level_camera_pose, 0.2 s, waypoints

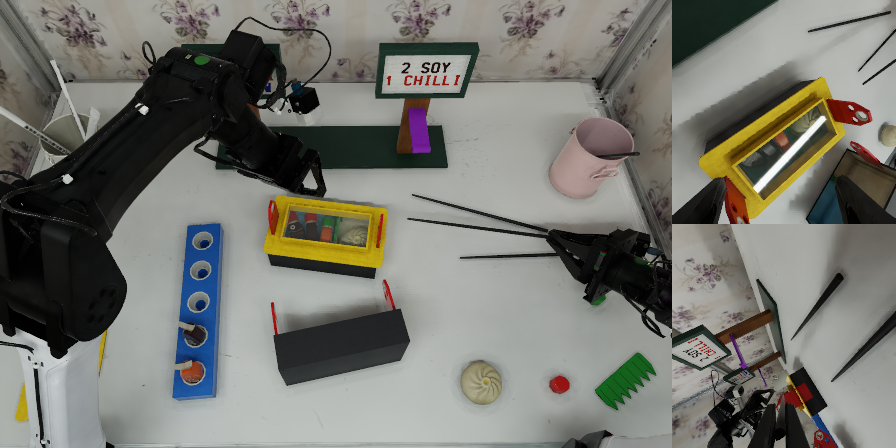R 335 628 327, -58 37 72, -6 86 -50, 5. L -58 580 398, 51 86 -1, 71 -43 -55, 80. Camera 717, 0 87 49, 100 0 0
R584657332442537572494586450005 L486645349551586499571457445080

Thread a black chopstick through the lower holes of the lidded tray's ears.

R582657331438535570492586450000 L486645349551586500571457445080
